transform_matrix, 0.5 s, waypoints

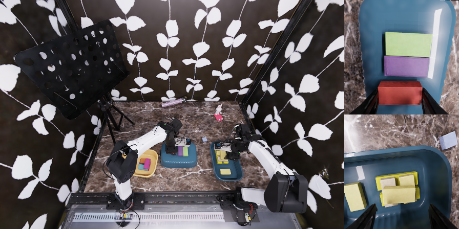R 247 -272 90, 17 23 -96, 98 -14 14, 73. L 269 46 91, 2 -22 -98, -100 -1 -1, 62. Camera -101 71 899, 62 -2 -78, -1 -100 2
right matrix: 0.100 0.981 0.165 0.247 0.963 -0.138 0.232 -0.272 0.251 0.136 -0.958 0.090; gripper: 0.073
left matrix: 0.004 -1.000 0.015 0.269 -0.975 -0.008 -0.221 0.046 0.221 -0.014 -0.975 0.091; gripper: 0.062

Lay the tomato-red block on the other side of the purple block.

right matrix: 0.136 0.990 0.037 0.250 0.968 -0.140 0.207 -0.274 0.210 0.008 -0.978 0.050; gripper: 0.074
left matrix: 0.002 -1.000 -0.001 0.261 -0.973 -0.002 -0.229 0.035 0.229 0.002 -0.973 0.087; gripper: 0.051
